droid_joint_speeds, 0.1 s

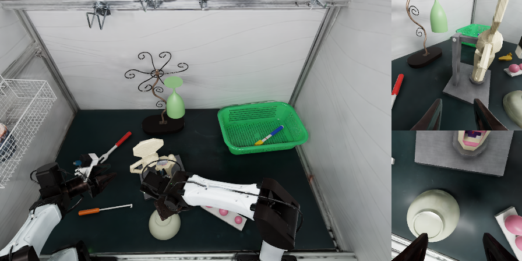R joints 66 98 75 -54 11 37, 174 10 107, 25 11 -96, 47 -88 2, 73. L joints 18 59 24 1 63 29, 276 240 169, 64 -73 -25, -75 -66 3, 45. Camera -140 -65 878, 65 0 -76, -1 -100 0

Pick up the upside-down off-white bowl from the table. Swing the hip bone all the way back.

[0.06, 0.10, 0.12, -0.03, -0.05, 0.02, 0.23, 0.01, 0.03, 0.04, -0.12, 0.08, 0.10, 0.52]
